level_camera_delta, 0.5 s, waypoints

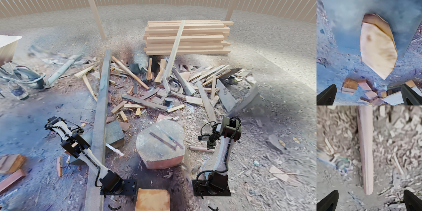R 428 1078 467, -16 99 0, 11 2 99, 94. L -723 894 426, -25 97 -6, 51 8 -85, 94. Camera 1157, -1 75 66, 100 2 0

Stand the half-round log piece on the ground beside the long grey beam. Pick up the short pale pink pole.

R498512492495497501500 L498516493496501498500
